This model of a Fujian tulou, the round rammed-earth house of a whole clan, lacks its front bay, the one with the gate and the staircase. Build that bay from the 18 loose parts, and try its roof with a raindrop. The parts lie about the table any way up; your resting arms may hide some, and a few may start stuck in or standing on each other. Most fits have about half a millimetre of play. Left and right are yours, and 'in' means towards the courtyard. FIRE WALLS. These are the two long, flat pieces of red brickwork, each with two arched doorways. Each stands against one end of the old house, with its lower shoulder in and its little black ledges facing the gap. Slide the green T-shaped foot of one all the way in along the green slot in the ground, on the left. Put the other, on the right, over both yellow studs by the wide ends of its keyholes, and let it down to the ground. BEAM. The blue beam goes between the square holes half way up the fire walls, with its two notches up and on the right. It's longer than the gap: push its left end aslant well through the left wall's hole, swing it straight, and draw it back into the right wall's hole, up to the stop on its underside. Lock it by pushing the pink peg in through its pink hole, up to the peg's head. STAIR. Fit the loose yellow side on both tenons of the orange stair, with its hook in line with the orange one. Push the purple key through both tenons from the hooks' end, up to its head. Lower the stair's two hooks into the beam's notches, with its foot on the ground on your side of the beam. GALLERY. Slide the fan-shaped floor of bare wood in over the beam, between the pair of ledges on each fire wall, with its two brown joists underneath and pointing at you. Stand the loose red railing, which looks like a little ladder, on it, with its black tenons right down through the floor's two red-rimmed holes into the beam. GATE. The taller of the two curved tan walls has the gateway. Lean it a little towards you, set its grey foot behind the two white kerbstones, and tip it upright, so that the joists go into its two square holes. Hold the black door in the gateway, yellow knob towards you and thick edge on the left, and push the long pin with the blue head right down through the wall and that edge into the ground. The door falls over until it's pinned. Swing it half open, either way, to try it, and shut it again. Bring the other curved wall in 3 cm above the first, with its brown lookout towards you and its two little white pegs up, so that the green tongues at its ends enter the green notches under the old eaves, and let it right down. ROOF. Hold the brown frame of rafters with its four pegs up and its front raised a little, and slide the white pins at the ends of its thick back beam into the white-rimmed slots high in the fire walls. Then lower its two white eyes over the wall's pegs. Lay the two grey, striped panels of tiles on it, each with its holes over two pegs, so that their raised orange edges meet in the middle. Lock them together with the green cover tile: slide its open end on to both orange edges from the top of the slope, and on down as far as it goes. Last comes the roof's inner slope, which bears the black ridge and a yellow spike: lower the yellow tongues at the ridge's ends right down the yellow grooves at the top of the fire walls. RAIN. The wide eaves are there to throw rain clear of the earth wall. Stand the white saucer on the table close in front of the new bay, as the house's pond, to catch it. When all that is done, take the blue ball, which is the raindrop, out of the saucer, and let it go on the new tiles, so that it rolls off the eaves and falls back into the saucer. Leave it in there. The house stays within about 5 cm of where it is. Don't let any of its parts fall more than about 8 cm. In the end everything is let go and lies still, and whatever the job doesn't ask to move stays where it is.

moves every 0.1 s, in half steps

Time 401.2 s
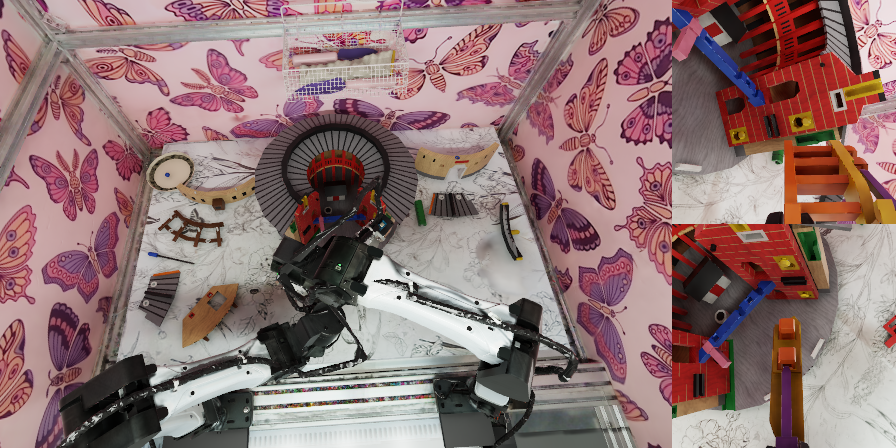C563 R505662317517579559574529440009 L499674315528529591546412514006

R500508500
R500508500500502500491
R500510500
R500508500
R500508500
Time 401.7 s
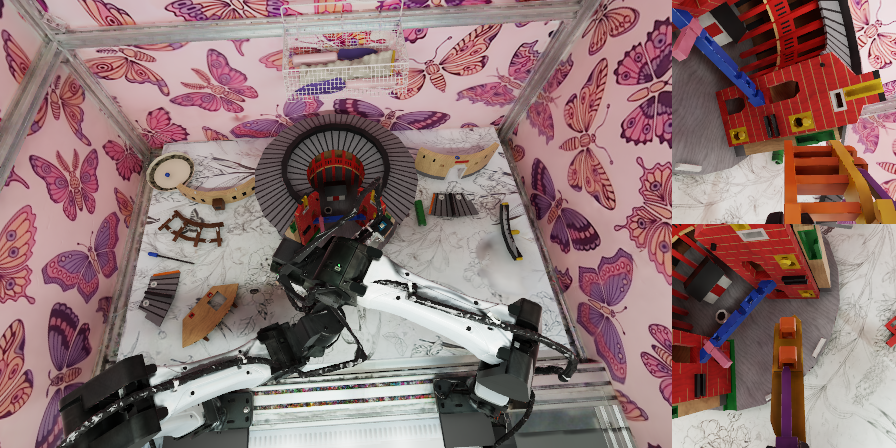C563 R505663317517578560574530440009 L499674315528529591546412514006

R500506500
R503506503
R504506506501502498491
R506506507
R505504508
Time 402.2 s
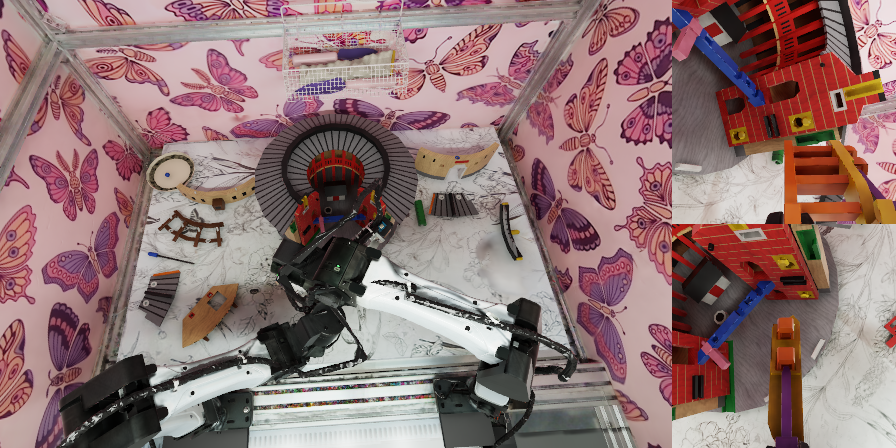C563 R505663317518578560574530440009 L499674315528529591546412514006

R507504511503502499491
R505506510
R507506511501502498491
R507506511
R505504508
